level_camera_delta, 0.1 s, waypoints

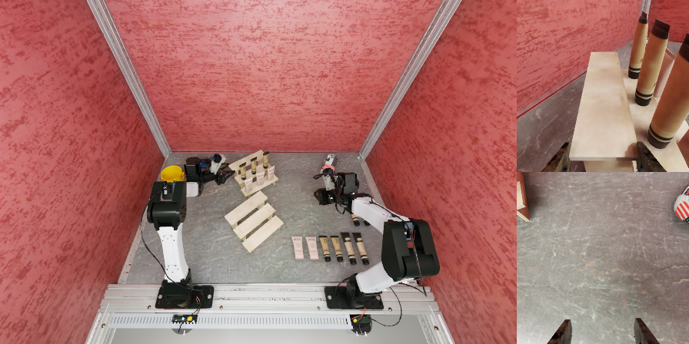R 292 794 518, -26 75 61, 95 10 29, 49. L -128 776 645, 82 20 54, 55 1 -83, 51. Camera 894, 1 78 63, 100 -1 0

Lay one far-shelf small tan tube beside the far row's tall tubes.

R473453532530497506501 L500500500499500500493
